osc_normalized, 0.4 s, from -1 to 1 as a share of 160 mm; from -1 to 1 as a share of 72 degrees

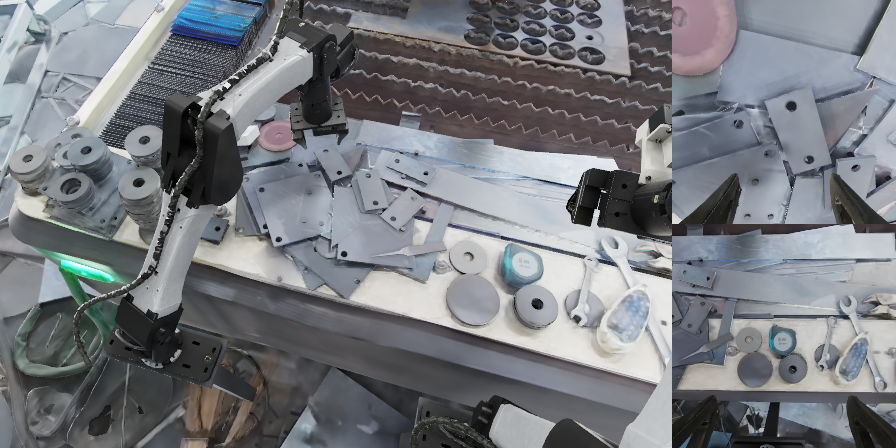R 280 -324 304, 46 1 -89, 1 -100 0, 93. L 457 121 93, 6 -4 -100, 38 -92 6, 66. Camera -60 -54 753, 45 13 -88, 27 -96 0

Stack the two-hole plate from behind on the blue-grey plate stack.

[0.000, 0.000, 0.000, 0.000, 0.000, 0.000, -1.00, 0.051, -0.064, -0.099, 0.006, 0.013, 0.110, -0.43]
